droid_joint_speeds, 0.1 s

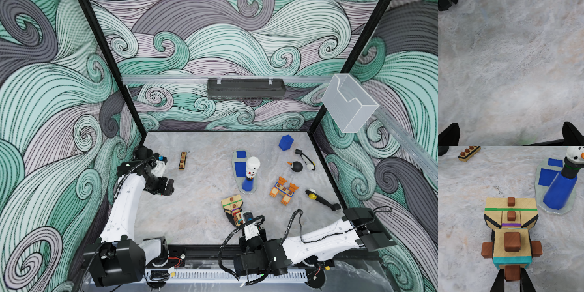R joints 100 80 42 -37 58 72, 96 -37 113, 81 28 -51, 33 -94 1, 13. L joints 7 69 65 -73 4 16, 228 314 169, 25 -5 -97, -17 -98 0, 98. Camera -138 68 869, 66 -1 -75, 0 -100 0

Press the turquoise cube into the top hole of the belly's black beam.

[0.00, 0.04, -0.10, 0.15, -0.02, 0.05, 1.00, 0.00, 0.00, 0.00, 0.00, 0.00, 0.00, 0.00]
